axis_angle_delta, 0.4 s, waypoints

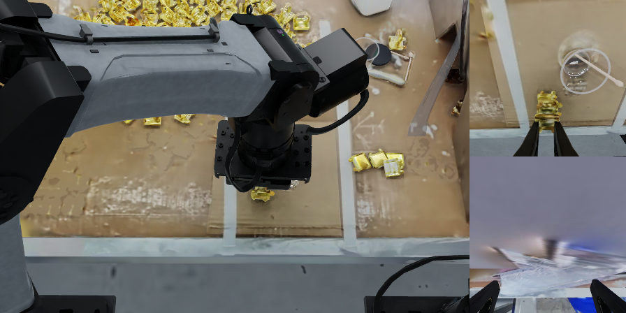R 105 -529 240, 83 -2 -56, -1 -100 4, 94. L 173 -26 49, 0 0 -100, -7 -100 0, 17. Camera -114 0 721, 43 1 -90, 1 -100 -1

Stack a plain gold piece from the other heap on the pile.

right position: 0.0 0.0 0.0; rotation: 0.42 -0.82 -0.38 0.1; gripper: 9.5
left position: 0.1 -0.1 -0.7; rotation: -0.84 -0.54 0.06 0.3; gripper: 1.0
